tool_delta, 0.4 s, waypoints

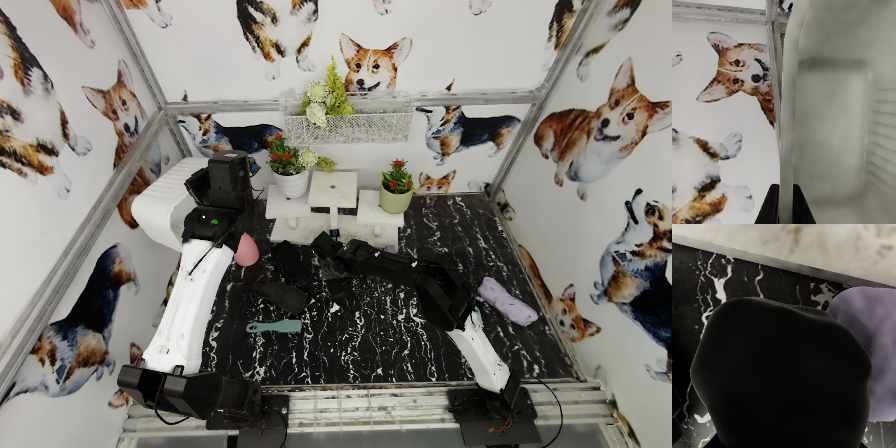R -15 840 516, -10 88 47, 99 3 14, 49. L -316 431 485, -74 20 64, 19 98 -9, 6. Camera 885, -2 76 64, 100 2 0

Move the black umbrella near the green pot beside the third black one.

R523476484511508499493 L500500500500500500494
